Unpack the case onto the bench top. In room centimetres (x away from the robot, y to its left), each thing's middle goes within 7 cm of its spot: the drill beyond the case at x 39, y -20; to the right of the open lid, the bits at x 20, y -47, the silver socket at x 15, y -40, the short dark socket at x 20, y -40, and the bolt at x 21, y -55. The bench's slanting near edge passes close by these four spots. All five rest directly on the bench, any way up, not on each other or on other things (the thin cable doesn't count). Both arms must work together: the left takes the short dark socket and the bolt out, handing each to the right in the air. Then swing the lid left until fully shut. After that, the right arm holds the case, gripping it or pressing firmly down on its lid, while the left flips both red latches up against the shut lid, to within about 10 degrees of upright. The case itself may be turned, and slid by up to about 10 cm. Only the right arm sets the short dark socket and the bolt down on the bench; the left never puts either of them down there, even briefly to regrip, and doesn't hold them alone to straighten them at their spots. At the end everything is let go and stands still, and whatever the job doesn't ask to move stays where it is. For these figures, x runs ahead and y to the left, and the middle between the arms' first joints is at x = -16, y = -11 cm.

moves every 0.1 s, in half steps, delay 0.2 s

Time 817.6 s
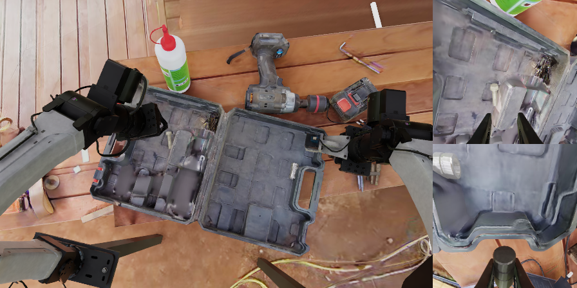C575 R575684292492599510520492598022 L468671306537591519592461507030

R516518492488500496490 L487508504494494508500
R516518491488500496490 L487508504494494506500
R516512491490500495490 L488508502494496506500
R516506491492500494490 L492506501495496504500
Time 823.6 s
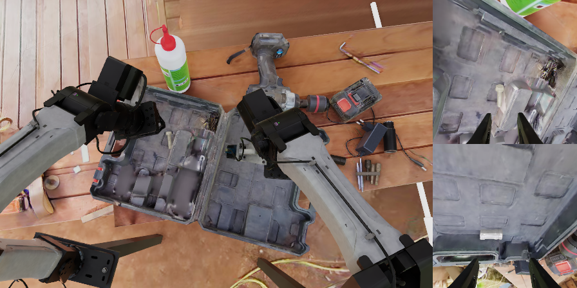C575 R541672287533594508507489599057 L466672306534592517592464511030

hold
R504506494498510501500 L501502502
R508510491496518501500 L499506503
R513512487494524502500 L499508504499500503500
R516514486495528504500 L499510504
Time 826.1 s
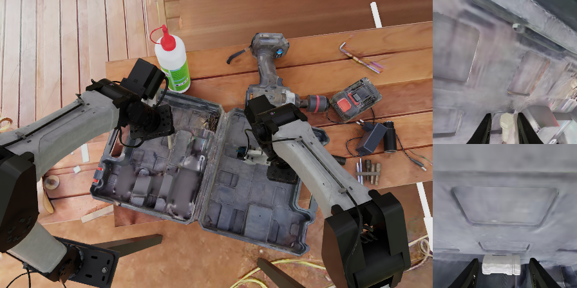C575 R549688283540591486526504596057 L469688308528596504595472513030

L499504496
L499502498
hold
hold
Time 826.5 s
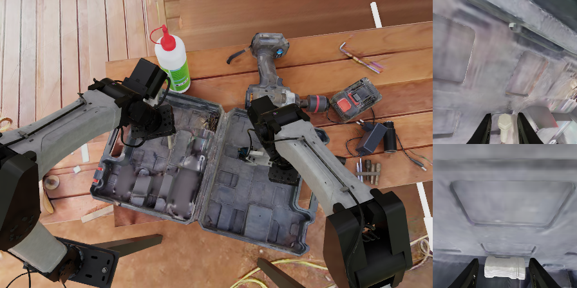C575 R549689282538591484527506596057 L470688308527596503595473513030

hold
R501498502502500499466 L500500500499500498470
R500498500502500499465 L500500500501500497470
R501498502502500499481 L500500500502500499486
R501498502502500499484 L500500500500500500485
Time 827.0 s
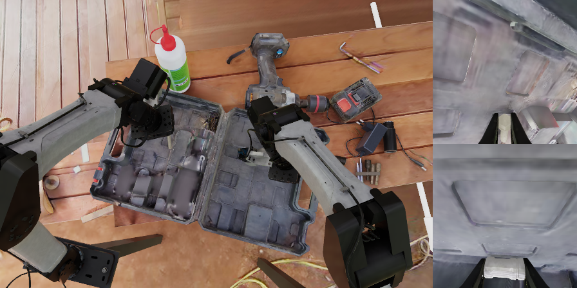C575 R549689282539591484527506596039 L470688308527596503595473513015

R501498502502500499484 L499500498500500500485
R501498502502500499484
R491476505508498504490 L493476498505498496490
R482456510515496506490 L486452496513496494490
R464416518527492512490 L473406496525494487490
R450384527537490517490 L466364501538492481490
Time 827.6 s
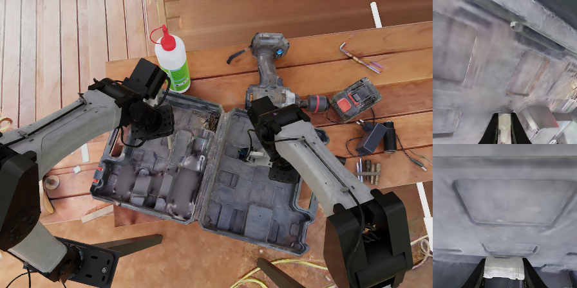C575 R549688282538591485527505596039 L469688307527596503595473513015

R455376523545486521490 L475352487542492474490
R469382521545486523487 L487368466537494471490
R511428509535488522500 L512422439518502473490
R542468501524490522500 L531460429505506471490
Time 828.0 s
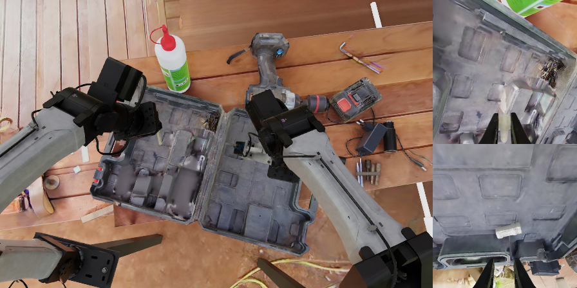C575 R544670284530595506522487597023 L465666304536590523591461510015

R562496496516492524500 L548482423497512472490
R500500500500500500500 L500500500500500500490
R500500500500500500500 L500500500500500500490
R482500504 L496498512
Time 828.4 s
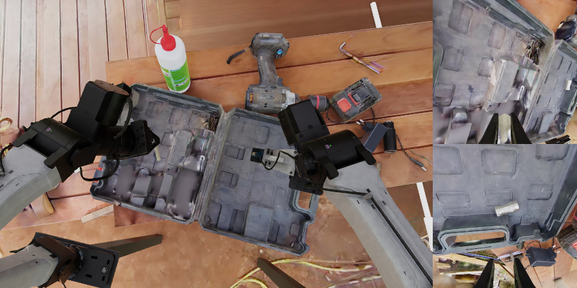C575 R554667280522597511523483596023 L468664293544587521588453507015

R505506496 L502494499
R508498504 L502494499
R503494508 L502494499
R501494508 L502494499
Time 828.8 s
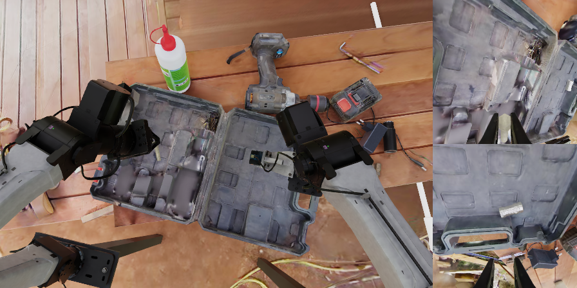C575 R551668280522597511520485597023 L467664295542588521589455510015

R501494508 L502494499
R487502519501492496530 L502492499
R474508530499482490530 L503492501
R464514539497474484516 L503492503
R464524533494472481500 L503496503
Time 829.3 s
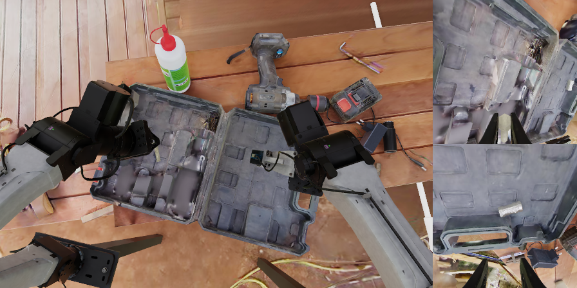C575 R550667281523597512519483597053 L467664294543588521589455509015

R470526523492474482500
R484518514493480485500
R488512515494484487500
R487512513494484487500
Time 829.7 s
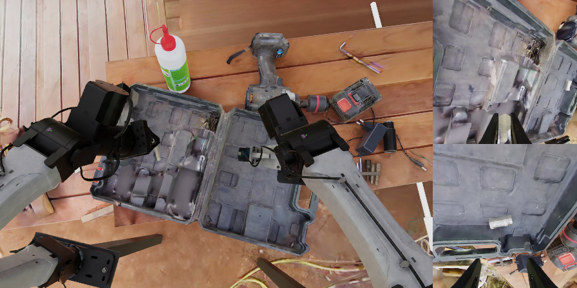C575 R545670286527595513507485599053 L467663295543587522588454509015

R484514514494484487500
R482516510494484487500
R482516510494484487500
R485516511494484487500
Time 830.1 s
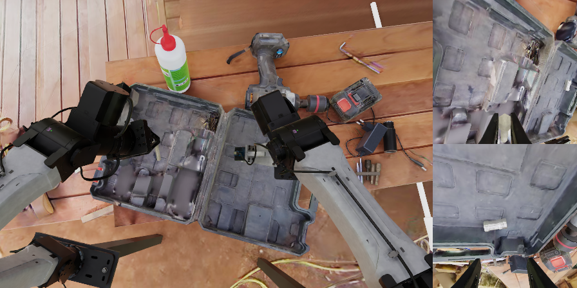C575 R544670288529595514501485599053 L467663295543587523588454509015

R488514508494488489500
R492512503493490492500
R494510500493492492500
R494510500496494493500
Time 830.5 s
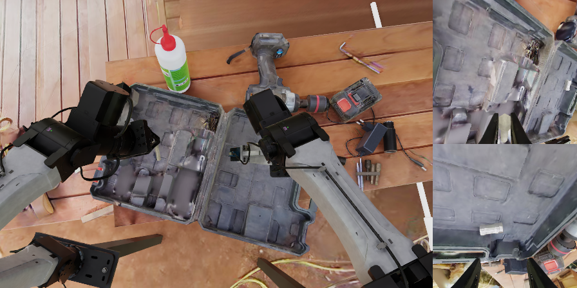C575 R543671289531594515497486599053 L467663295543587523588454508015

R496512499496494493500
R495512497496494493500
R496510499496496495500
R497506499
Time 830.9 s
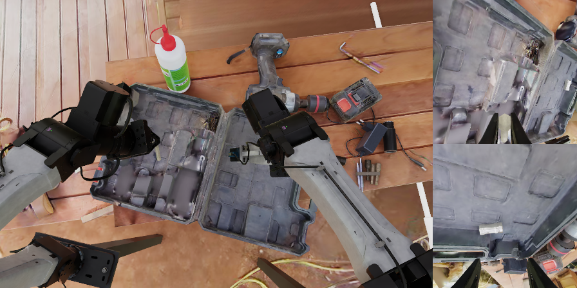C575 R542672289532594514495487599053 L467663295543587522588454508015

hold
hold
hold
hold
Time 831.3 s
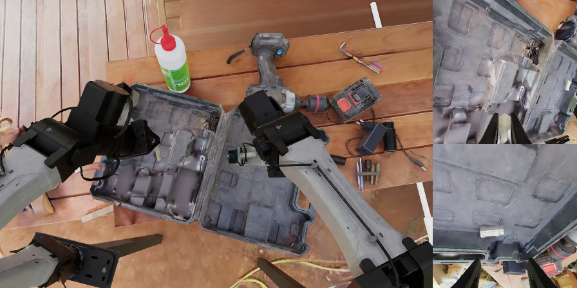C575 R542673289534593513493488599053 L467663295543587522588454508015

R509524495491502497500
R518544490485506494500
R518548490485506494500
R522548489485506494500
R524542490488508496500
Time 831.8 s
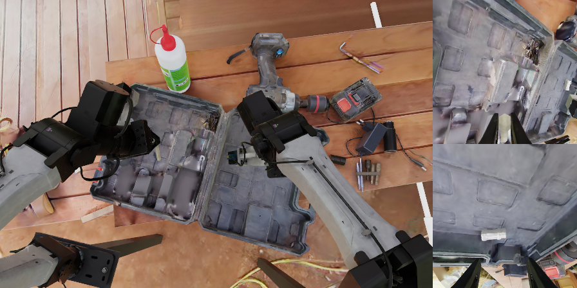C575 R542677289536593509493493600053 L467663295543587522588454508015

R527540491488508496500
R527540493488508496500
R525534492488508496500
R521528493491508497500
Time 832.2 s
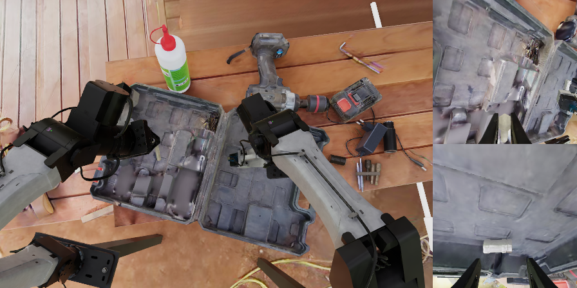C575 R544682288538592503495499600053 L467663295543587522588454508015

R519522494493506498500
R518518496493506498500
R518518496495506497500
R518522496493508498500
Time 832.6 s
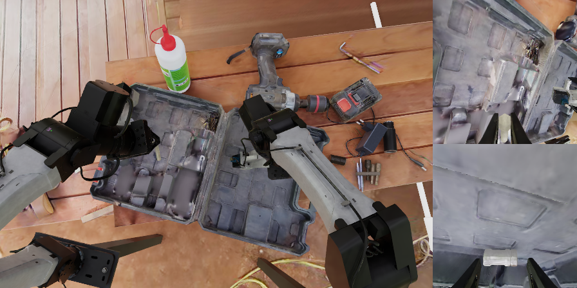C575 R546686287540592500496502600053 L467663295543587522588454508015

R516516497496506499500
R514510498496506499500
R512506498
R510504499
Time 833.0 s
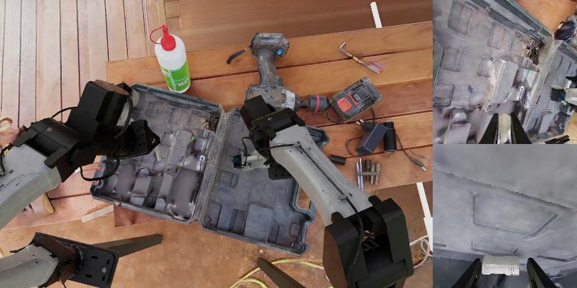C575 R547688287540591497497504600053 L467663295543587522588454508015

R511506496
R511506496
R511504494
R506504494
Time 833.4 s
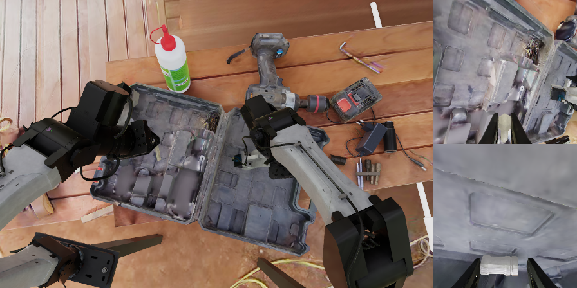C575 R547688288540591497498504600053 L467663295543587522588454508015

R501502496
R499502496
R499502496
hold
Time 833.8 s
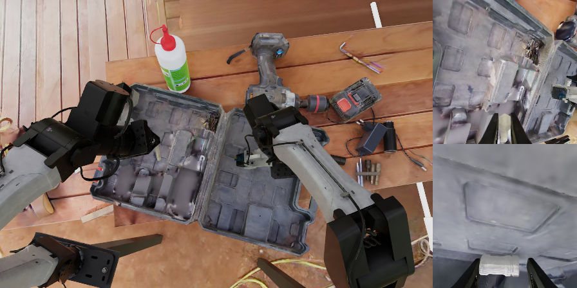C575 R548688287541591496498505600053 L467663295543587522588454508015

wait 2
R499502498
R501504497
R502504499500500500465
R502504499500500500465
R502504499500500500479
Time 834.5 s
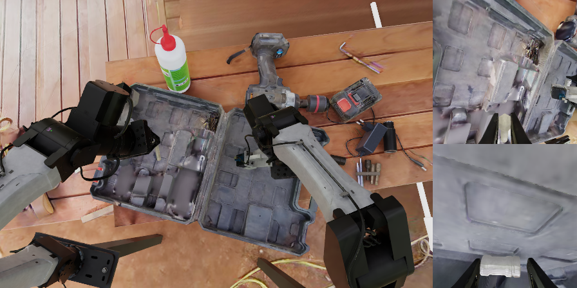C575 R548688287541591496499505600039 L467663295543587522588454508015

R502504499500500500479
R502504499500500500479
R494486500505498503490 L529494492498506488490
R485468501509496503490 L559490487494512477490
R484466501510496505490 L563490486496514474490
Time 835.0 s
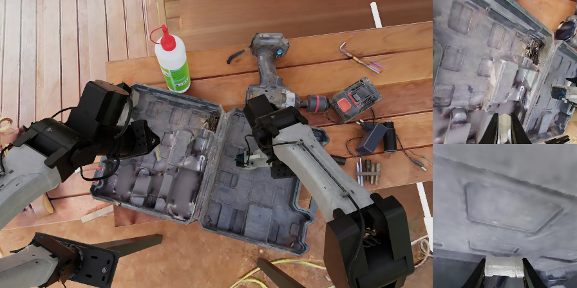C575 R548688287541591496499505600039 L467663295544587522588453508015

R475440506517494507490 L573490486492512471490
R461414511525490513490 L580488486492512469490
R458402512530490513490 L584486487492512469490
R457392510535488516490 L582484488493512465490
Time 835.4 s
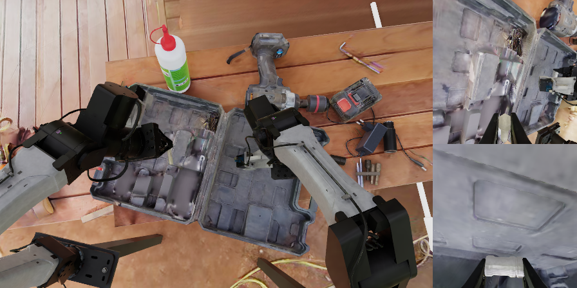C575 R547685287539592499498503600039 L478662292556581516582443502015

R463394508537486515490 L579480491492514463490
R470412506532488515490 L566482495493512466490
R501430502528496522490 L575482492492514463490
R532448496525506530490 L586478486493516458490
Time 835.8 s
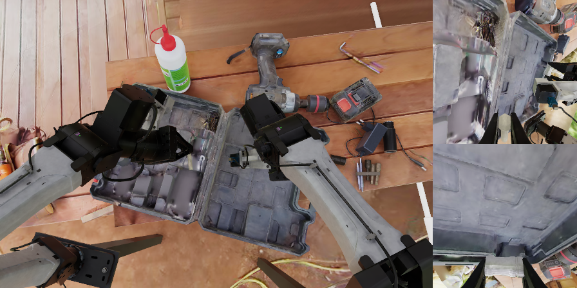C575 R543672287533594514493488599039 L489661289568573508573432498015

R533462498519506525490 L572480489493514465490
R546468504520508527490 L570478489495514466490
R546478506520506529490 L569474492495512466490
R556486496518506530490 L575474490494514464490
